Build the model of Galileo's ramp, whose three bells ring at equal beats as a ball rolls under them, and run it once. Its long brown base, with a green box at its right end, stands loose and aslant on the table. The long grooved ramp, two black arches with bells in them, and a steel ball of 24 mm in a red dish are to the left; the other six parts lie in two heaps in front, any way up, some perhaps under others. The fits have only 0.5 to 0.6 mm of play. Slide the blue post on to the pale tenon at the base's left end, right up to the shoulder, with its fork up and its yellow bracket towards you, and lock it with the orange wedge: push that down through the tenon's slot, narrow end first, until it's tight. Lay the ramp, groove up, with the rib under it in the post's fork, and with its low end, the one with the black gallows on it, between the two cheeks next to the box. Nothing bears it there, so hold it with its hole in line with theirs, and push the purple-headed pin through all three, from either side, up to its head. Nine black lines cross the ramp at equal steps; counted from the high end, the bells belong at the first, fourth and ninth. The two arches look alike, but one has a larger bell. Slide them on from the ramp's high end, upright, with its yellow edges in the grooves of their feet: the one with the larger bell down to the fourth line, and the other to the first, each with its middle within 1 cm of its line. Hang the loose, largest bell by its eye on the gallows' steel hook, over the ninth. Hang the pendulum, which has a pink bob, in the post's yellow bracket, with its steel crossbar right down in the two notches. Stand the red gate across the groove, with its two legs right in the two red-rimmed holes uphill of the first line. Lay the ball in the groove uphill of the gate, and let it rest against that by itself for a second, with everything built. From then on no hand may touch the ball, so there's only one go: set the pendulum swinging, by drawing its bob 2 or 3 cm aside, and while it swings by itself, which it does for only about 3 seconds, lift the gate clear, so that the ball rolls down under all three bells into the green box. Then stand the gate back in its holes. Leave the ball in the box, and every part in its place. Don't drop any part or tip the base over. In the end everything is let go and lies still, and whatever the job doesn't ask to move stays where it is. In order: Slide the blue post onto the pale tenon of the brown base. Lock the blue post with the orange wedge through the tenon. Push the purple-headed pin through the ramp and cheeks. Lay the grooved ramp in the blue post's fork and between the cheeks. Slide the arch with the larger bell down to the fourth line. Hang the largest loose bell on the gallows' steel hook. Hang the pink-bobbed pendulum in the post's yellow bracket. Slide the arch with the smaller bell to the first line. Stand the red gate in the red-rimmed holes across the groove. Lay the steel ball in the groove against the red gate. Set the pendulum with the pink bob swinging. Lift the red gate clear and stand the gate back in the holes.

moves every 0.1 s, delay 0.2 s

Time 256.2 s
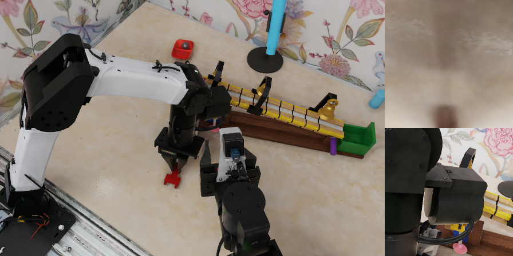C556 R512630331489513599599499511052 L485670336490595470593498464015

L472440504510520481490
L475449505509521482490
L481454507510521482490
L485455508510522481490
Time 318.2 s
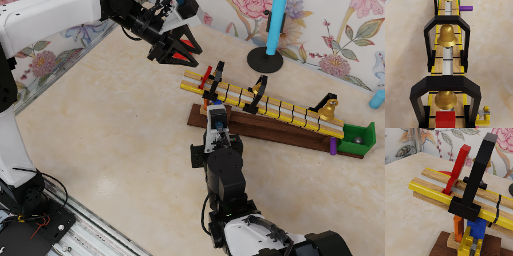C556 R507640350490513599599499510000 L502623380582554480476501403039

L500503501
L500503501
L500503500
L500503500
L500503500
L500503500
R500501500500500500540 L500503500
R500501500500500500540 L500503500
R500501500499500500540 L500503500
R500501500499500500521 L500503500
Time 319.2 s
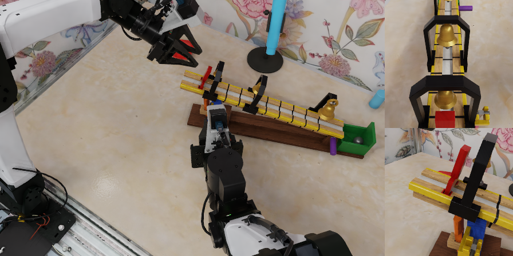C556 R507639350490513599599499510039 L502623380582554480476501403039

R500501500499500500511 L500502501
hold
R501502500
R500502500
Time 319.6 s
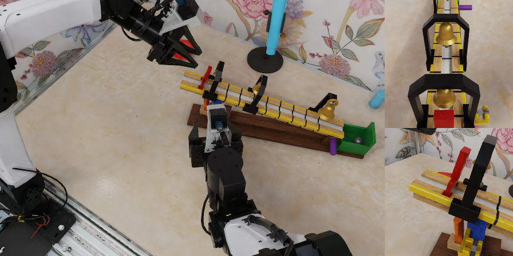C556 R507639351490513599599499510059 L502623379582554480476500403039

R500502500
R501502500
hold
hold
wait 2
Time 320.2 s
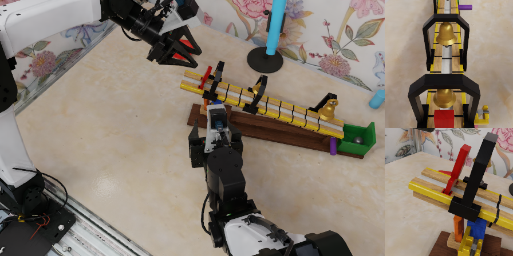C556 R507640350490514599599499510059 L502623380582554480476500403039

hold
hold
hold
hold
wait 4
